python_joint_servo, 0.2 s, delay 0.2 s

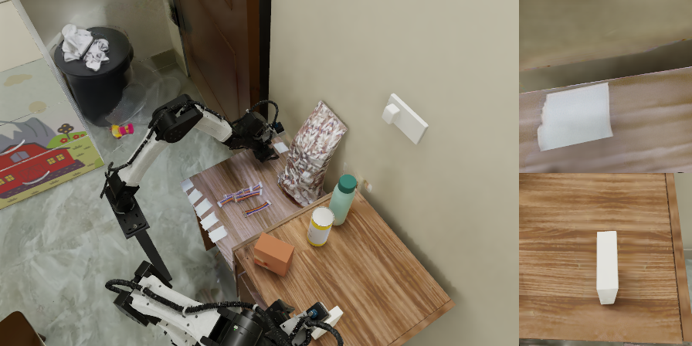R joints -60 74 91 -81 -39 -52, 220 -416 401, 71 3 -70, 4 -100 0, 94. L joints 0 138 82 8 8 7, 564 228 36, 67 -14 -73, -18 -98 2, 70. Camera 46 -520 1285, 28 46 -84, 85 -52 0
right.servo_j([-1.041, 1.296, 1.583, -1.412, -0.682, -0.913])
right.gripper.move(0.094)
left.servo_j([-0.001, 2.401, 1.427, 0.146, 0.144, 0.120])
left.gripper.move(0.070)

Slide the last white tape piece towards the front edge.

left.servo_j([0.007, 2.424, 1.452, 0.160, 0.101, 0.103])
